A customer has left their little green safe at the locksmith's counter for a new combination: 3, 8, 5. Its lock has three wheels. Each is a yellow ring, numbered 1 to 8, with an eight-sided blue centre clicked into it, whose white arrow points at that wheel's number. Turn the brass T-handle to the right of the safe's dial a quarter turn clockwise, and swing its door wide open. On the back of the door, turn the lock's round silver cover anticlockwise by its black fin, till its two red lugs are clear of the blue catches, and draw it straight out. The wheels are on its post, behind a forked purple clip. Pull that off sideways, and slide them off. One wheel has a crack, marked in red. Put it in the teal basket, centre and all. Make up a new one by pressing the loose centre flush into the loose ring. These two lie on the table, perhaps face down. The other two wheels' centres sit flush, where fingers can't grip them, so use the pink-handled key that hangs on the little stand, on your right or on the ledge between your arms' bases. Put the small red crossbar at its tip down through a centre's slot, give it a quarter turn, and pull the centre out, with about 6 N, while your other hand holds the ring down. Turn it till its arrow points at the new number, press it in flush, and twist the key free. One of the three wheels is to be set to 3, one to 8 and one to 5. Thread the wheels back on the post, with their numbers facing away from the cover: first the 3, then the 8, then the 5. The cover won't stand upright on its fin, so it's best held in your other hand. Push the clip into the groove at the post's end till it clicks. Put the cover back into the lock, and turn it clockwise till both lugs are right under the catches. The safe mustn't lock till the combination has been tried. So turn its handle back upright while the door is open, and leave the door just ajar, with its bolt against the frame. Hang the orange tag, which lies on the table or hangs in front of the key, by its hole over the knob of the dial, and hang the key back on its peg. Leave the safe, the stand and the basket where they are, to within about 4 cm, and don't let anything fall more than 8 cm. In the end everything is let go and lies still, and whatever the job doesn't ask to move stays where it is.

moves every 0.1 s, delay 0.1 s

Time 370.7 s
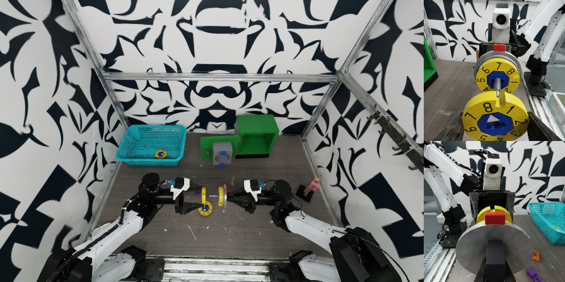C549 R517659319400498500500498600014 L497657317600507504504495400067

L501490499504501499500
L501491499504501499500
L500492498504501499500
L500493498503501499500
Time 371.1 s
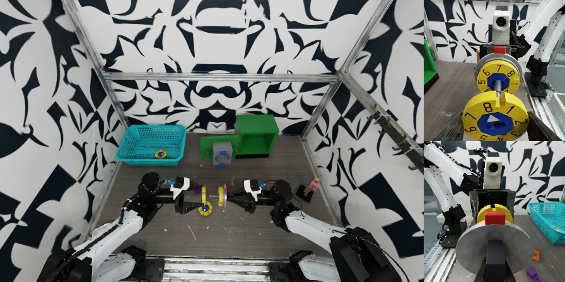C549 R517659319400498500500498600014 L497657317600507504504496400067

L500493498503501499500
R500501500 L503494498
R499503500499500499490 L505494498502502500500
R499503500 L507494498501502500500
R499502500 L507494500500502500500
R500502501 L505497501
R500502501 L503498501
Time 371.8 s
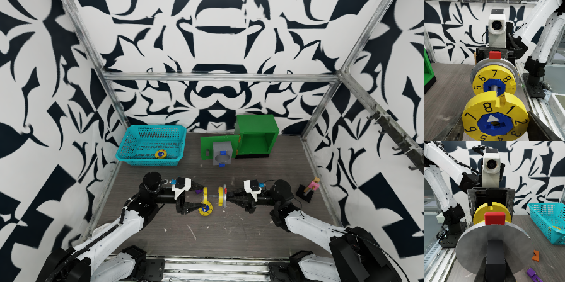C549 R517659319400498500500497600014 L499655316600507502502497400067

R500502501 L502498501
R500503500 L501498501
R500503501 L501498501
R500502501 L501498501
R500502500 L501497501
